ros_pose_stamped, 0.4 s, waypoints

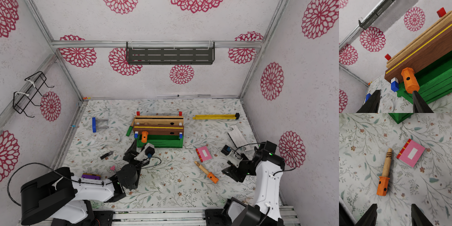R 181 -309 133, 36 45 -82, 77 -63 0, 49. L 280 87 181, 100 -9 -3, -9 -74 -67, 48. Camera -117 -51 881, 64 0 -77, -1 -100 -1
right_pose: {position: {x: 0.1814, y: -0.3089, z: 0.1334}, orientation: {x: -0.862, y: -0.407, z: -0.272, w: 0.131}}
right_gripper: {position: 0.0493}
left_pose: {position: {x: 0.2796, y: 0.0874, z: 0.1806}, orientation: {x: -0.659, y: 0.286, z: -0.660, w: 0.218}}
left_gripper: {position: 0.0480}

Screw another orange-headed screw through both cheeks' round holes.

right_pose: {position: {x: 0.1476, y: -0.2988, z: 0.0807}, orientation: {x: -0.890, y: -0.344, z: -0.274, w: 0.117}}
right_gripper: {position: 0.0499}
left_pose: {position: {x: 0.2794, y: 0.0951, z: 0.1883}, orientation: {x: -0.691, y: 0.194, z: -0.688, w: 0.110}}
left_gripper: {position: 0.0494}
